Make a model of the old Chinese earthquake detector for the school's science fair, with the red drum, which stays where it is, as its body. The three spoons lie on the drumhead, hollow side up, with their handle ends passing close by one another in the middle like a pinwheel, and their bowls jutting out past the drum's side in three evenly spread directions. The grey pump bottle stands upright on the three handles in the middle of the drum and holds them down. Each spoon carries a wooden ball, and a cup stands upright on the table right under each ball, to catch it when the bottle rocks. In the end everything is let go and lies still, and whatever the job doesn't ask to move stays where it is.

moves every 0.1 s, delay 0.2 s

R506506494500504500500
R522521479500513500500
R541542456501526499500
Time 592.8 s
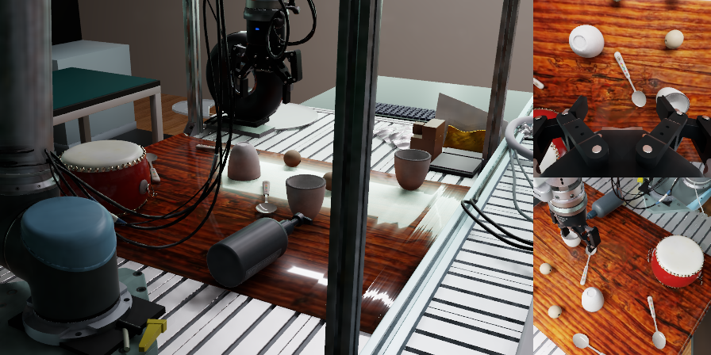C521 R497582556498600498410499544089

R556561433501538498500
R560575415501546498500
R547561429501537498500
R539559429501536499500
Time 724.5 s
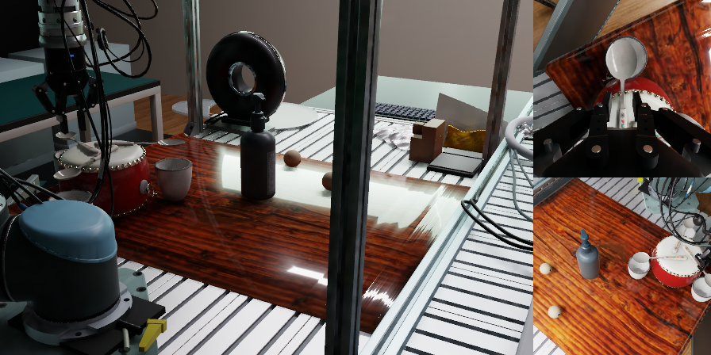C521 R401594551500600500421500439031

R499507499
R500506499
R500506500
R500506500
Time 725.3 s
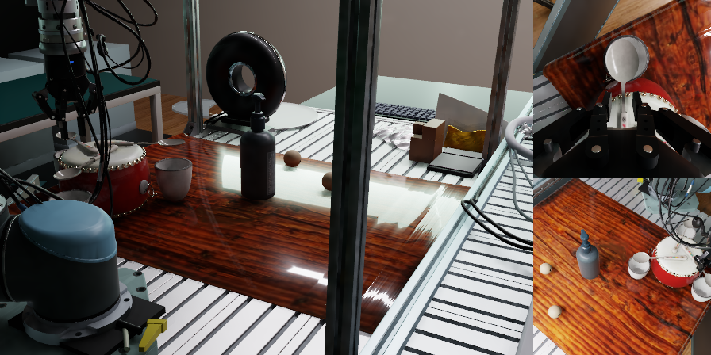C521 R401597550500600500420500440031

R500506500
R500506499
R500505499
R500505499
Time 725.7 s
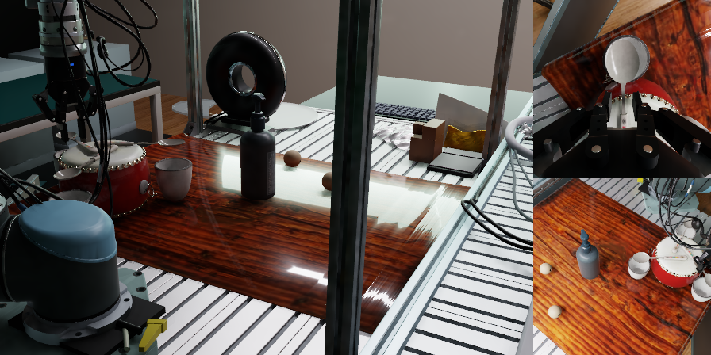C521 R401598550500600500420500440031

R500505500
R500505500
R500504500
R500503500
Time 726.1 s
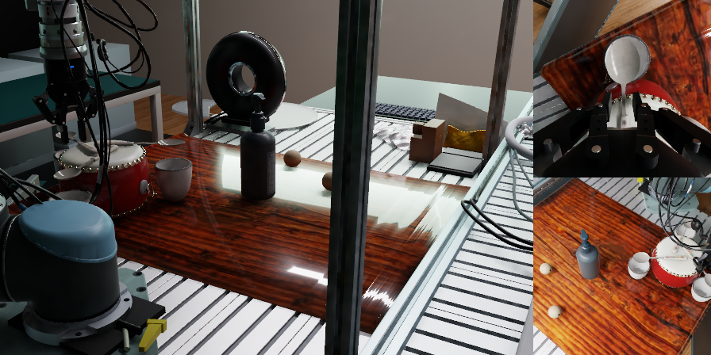C521 R401599550500600500420500440031

R500502500500501500470
R500502500500501500470
R500501500500501500470
hold
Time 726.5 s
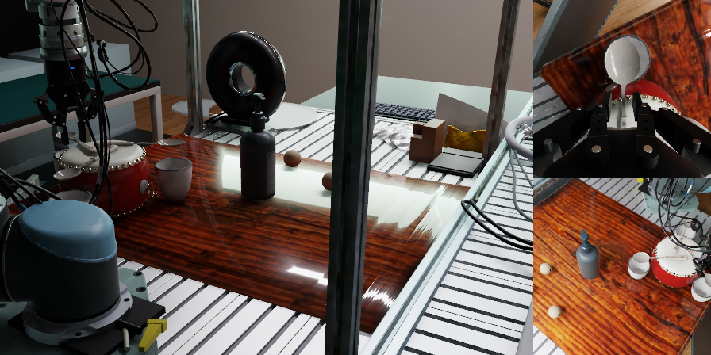C521 R401600550500600500420500440031

R500500500500500500482
R500500500500500500495
R500500500500500500495
R500495500500500500495
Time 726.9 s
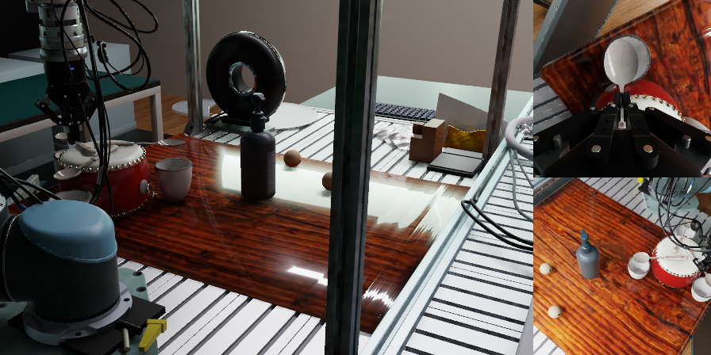C521 R401600550500600500419500441006

R500491500
R504483504501503501495
R507475509503506502495
R517466523503506502495
R527458535502505501495
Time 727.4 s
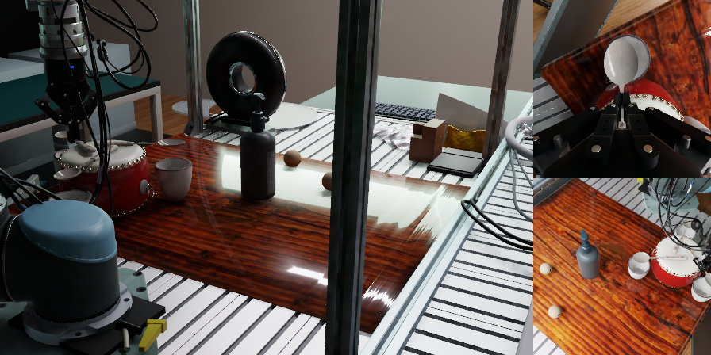C521 R401598551500600500419500442006

R535453545502503501495
R540451552
R543450555
R545450557
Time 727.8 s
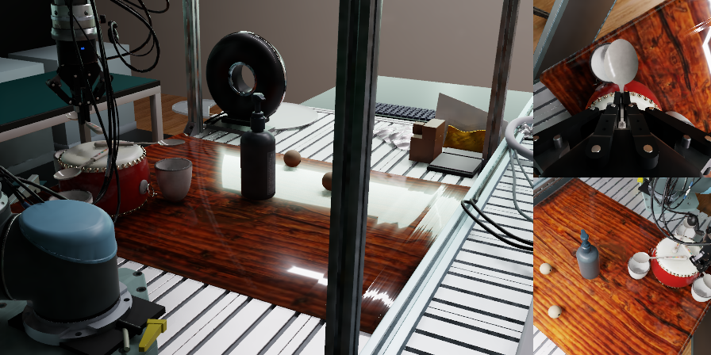C521 R407588559499600502416500445006

R535462544
R525474530
R515485517
R508492508
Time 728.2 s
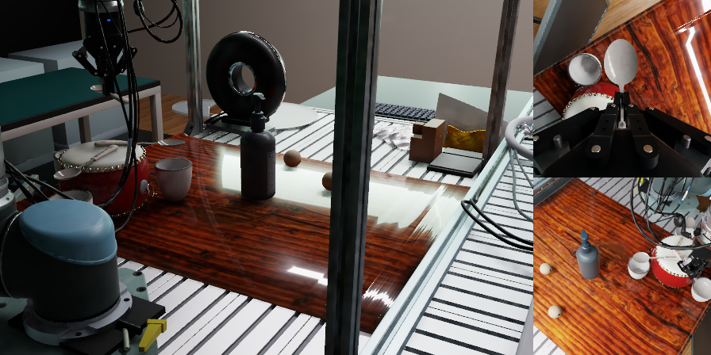C521 R416579570499600502416500445006

R503497503
hold
R498502498
R497503497
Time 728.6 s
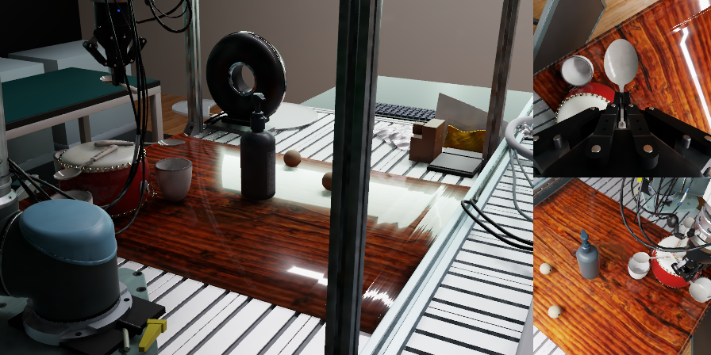C521 R420575574499600503416500445006

R497503497
R497502497
R498501498
hold
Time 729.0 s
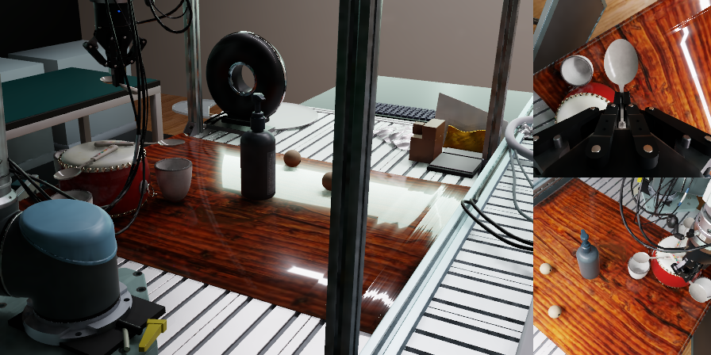C521 R420576573499600502416500445006

hold
hold
hold
hold
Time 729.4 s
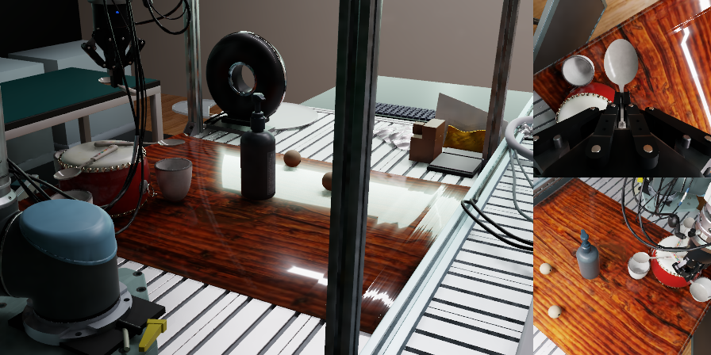C521 R419576573499600503416500445006

R504509507
R512535523
R523571541500502500495
R534608554
R530595545
R534609543500502501495
R534608535501502501495
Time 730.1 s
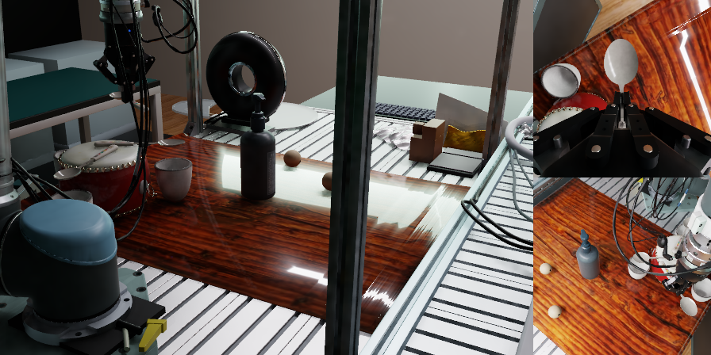C521 R425593583499600503416500446006

R530595527
R522570518
R514545510
R507525505
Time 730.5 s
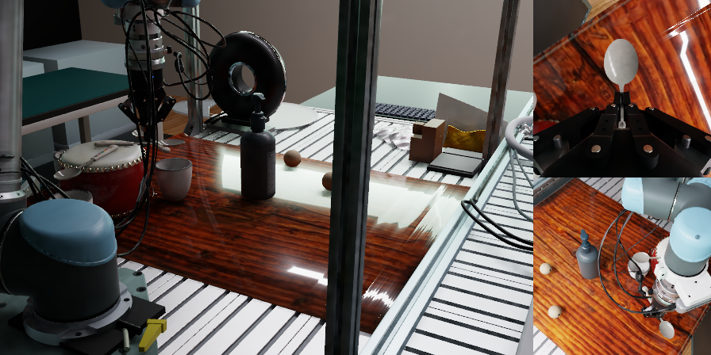C521 R432614590498600504415500447006

R504513502
R502507500
R501504500
R501503499
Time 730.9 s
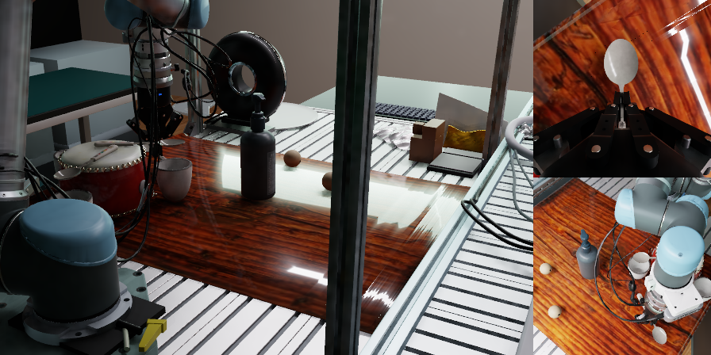C521 R434622592498600504415500448006

hold
hold
hold
hold
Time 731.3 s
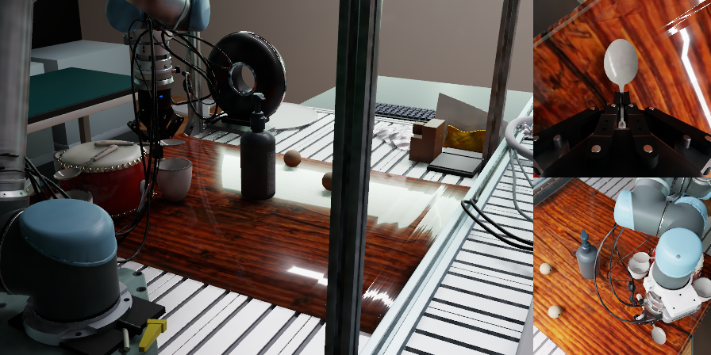C521 R434623592498600504415500448006

hold
R499501501500502500495
R499503501
R499505501
R499506501500503500495
R499506501
R499505501
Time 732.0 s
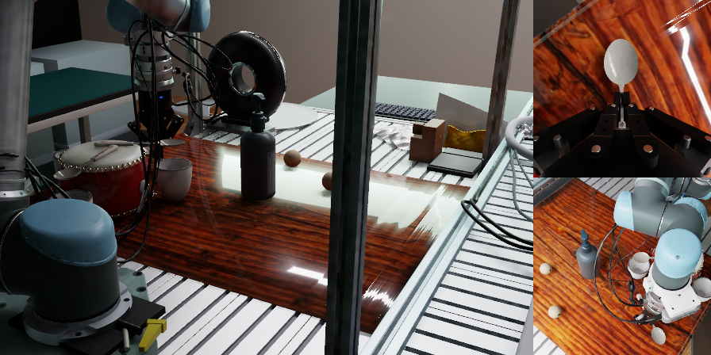C521 R434623592498600504414500449006

R499505501
R499505500
R499505500
R499505500
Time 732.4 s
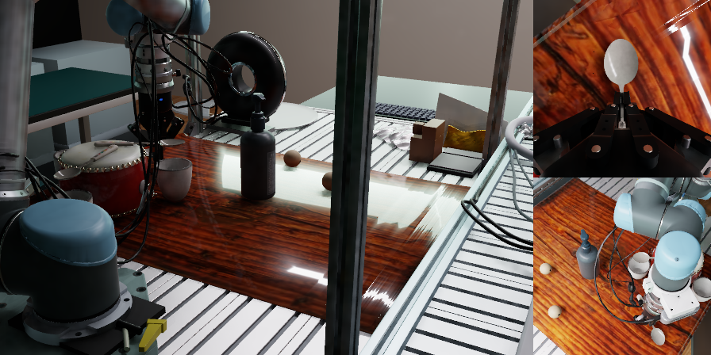C521 R434625592498600504413500450006

R499505500
R500505500
R500504500
R500504500
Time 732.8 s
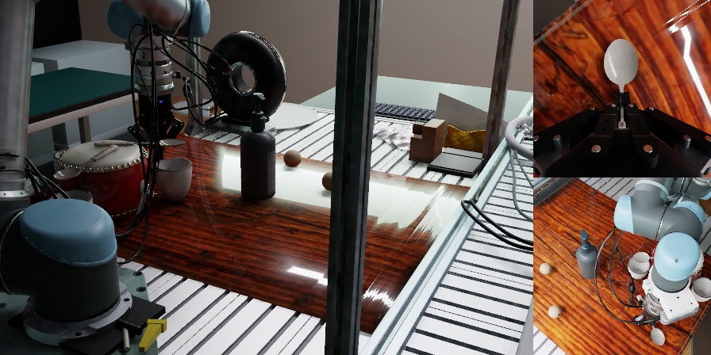C521 R434626592498600504413500450006

R500504500
R500504500
R500504501
R500504501
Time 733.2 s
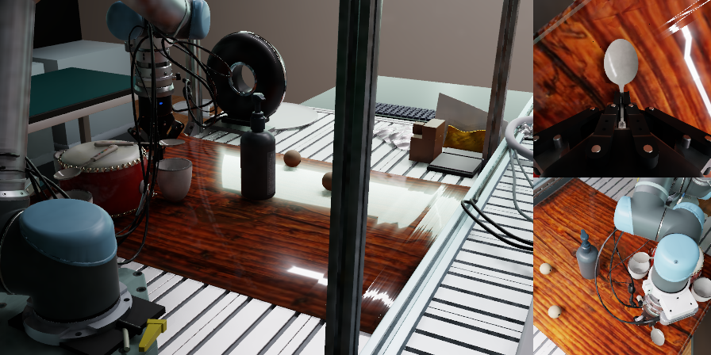C521 R434627592498600504413500450006

R499503501
R499503500
hold
hold
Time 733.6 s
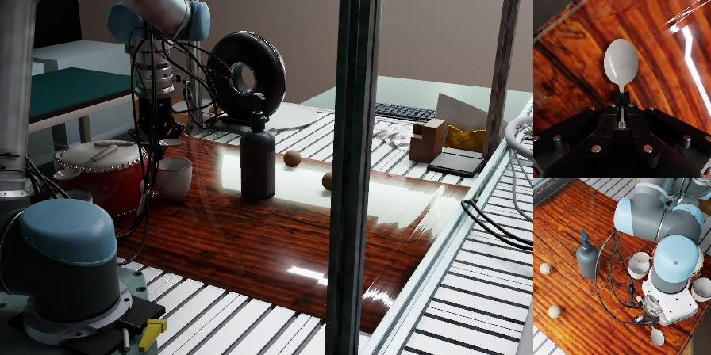C521 R434628592498600504413500450006

hold
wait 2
R500500500500501500517
R500499500500501500517
R500499500500501500517
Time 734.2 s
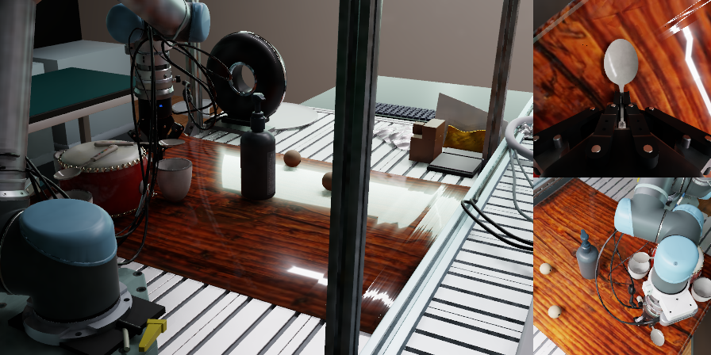C521 R434628592498600504413500451006

R500499500500500500517
R500499500500500500509
hold
R501495500
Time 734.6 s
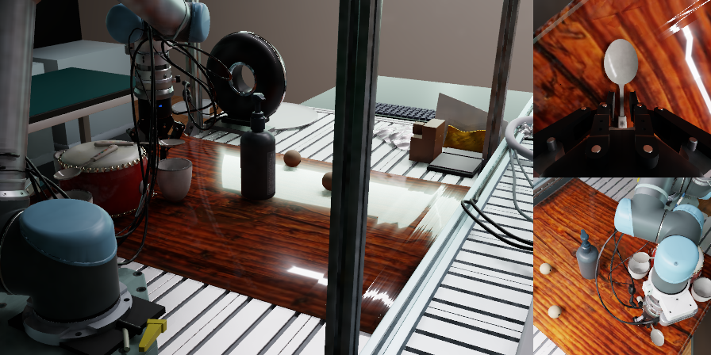C521 R434628592498600504413500451022

R501491500
R497482497499499499500
R492475494498498498500
R479466482498498498540
R467459472498498499540
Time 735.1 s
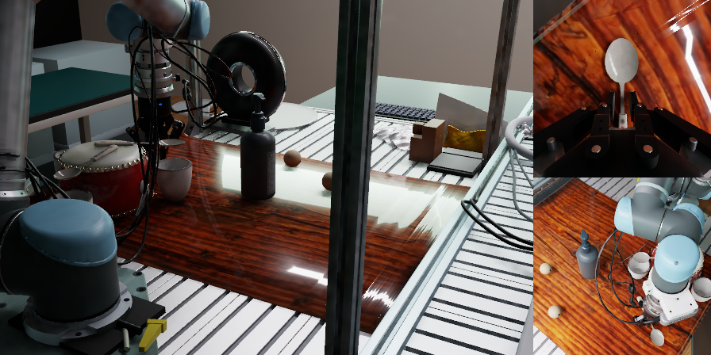C521 R434626592498600503413500451022

R458454463499499499540
R452451458500499500540
R448451454500500500540
R446452452500500500539
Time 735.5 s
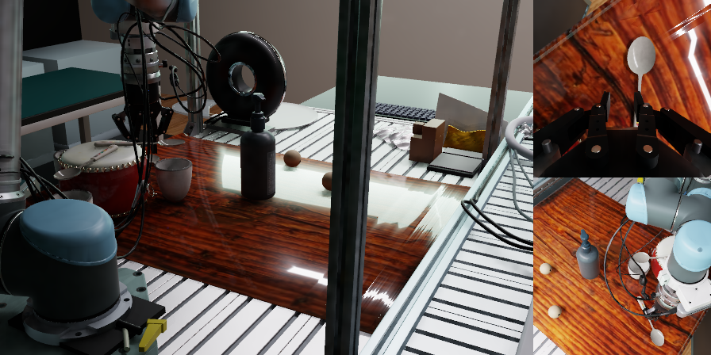C521 R427617586499600501414500450042

R458463463500500500527
R472475474500500500527
R484486485500500500519
R492493492500500500505
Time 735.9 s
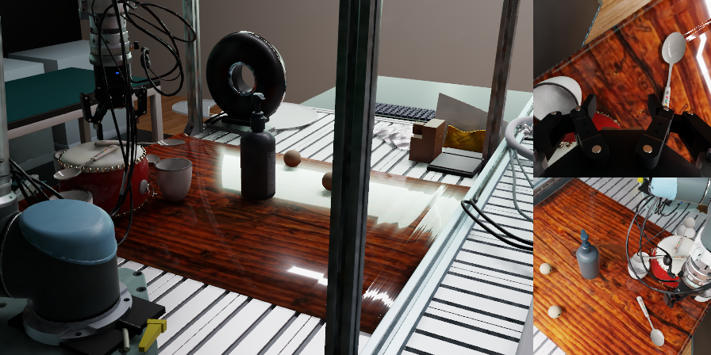C521 R415606576499600501414500450077

R496497496
R499499497
R500499499
R500500499
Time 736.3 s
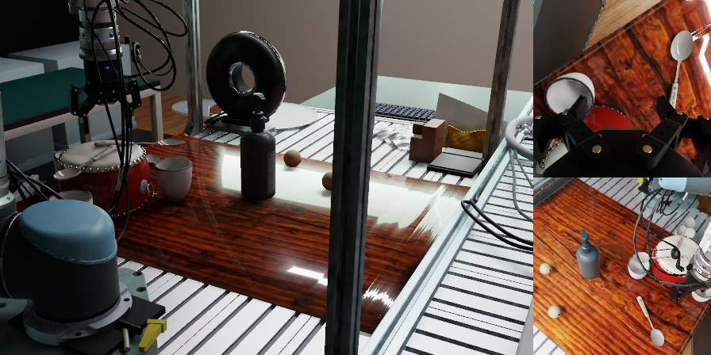C521 R412604574499600501414500450089

hold
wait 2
R481506485
R447517453499499499500
R432523436
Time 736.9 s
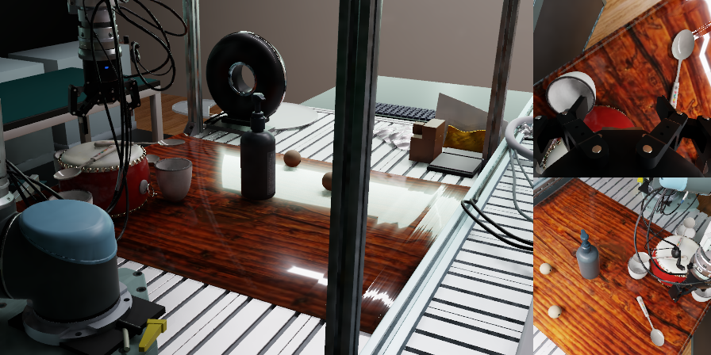C521 R411604573499600501414500450089

R441520443
R459514459
R477508476
R489504488
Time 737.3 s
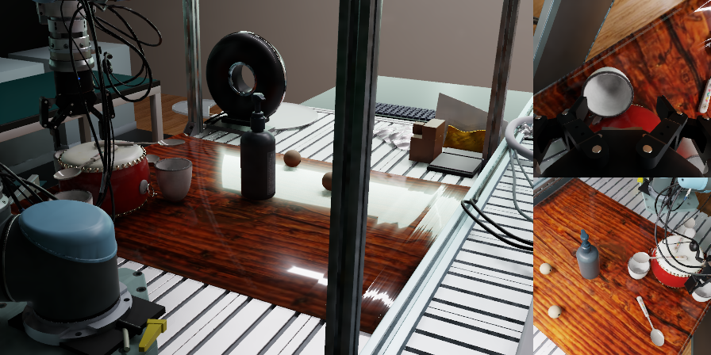C521 R397609560500600500414500449089

R495502495
R498501498
hold
hold
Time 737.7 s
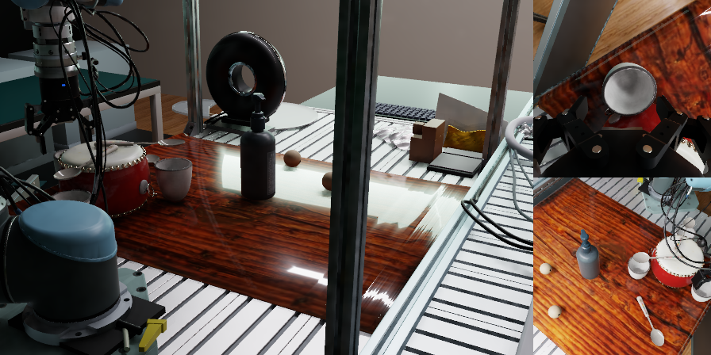C521 R394610557500600500414500449089

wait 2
R502502503
R504504505
R505506507
R505507508
R505507508
